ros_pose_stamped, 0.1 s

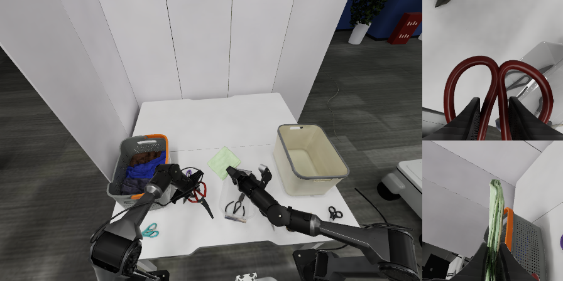R 297 -17 353, 84 53 -10, 15 -41 -90, 7. L 300 132 208, 14 -33 -93, 56 -75 35, 25. Camera -94 70 936, 69 -3 -73, -7 -100 -3
right_pose: {position: {x: 0.2970, y: -0.0167, z: 0.3532}, orientation: {x: -0.712, y: 0.209, z: -0.442, w: 0.503}}
right_gripper: {position: 0.0068}
left_pose: {position: {x: 0.2998, y: 0.1315, z: 0.2076}, orientation: {x: 0.936, y: 0.302, z: 0.016, w: 0.180}}
left_gripper: {position: 0.0254}

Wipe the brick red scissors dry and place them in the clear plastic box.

right_pose: {position: {x: 0.2970, y: -0.0169, z: 0.3532}, orientation: {x: -0.712, y: 0.209, z: -0.442, w: 0.503}}
right_gripper: {position: 0.0000}
left_pose: {position: {x: 0.3004, y: 0.1192, z: 0.2074}, orientation: {x: 0.965, y: 0.196, z: 0.035, w: 0.170}}
left_gripper: {position: 0.0000}
